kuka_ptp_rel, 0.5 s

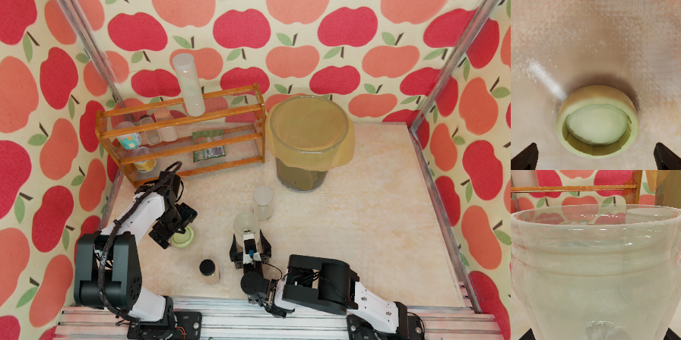R joints 78 134 50 76 66 7, 246 81 56, 98 19 -3, 19 -98 0, 77. L joints -1 90 55 -54 0 -54, 261 302 48, 2 0 -100, 80 -60 2, 95. Camera -97 33 919, 57 3 -82, 2 -100 -2

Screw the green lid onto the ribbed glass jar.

R: GRIP(60.5)
L: PTP_REL {A1 0.02, A2 1.58, A3 -1.99, A4 3.47, A5 -0.01, A6 0.02}
L: GRIP(96.0)
